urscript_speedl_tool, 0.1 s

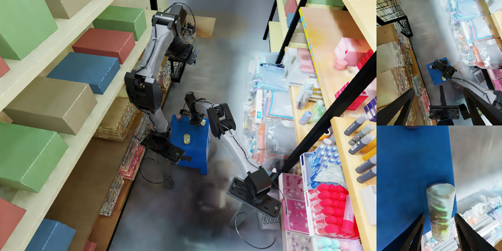R 73 1022 829, 17 93 34, 36 -38 85, 58. L -13 537 781, 27 87 42, 86 -2 -52, 92. Camera 1321, 0 79 61, 100 0 0

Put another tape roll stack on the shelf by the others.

speedl(in_tool([0.010, 0.013, 0.004, -0.08, 0.01, 0.03]), a=5) # right
rq_move(99) # right
speedl(in_tool([0.000, 0.000, 0.000, 0.00, 0.00, 0.00]), a=5) # left
rq_move(0) # left
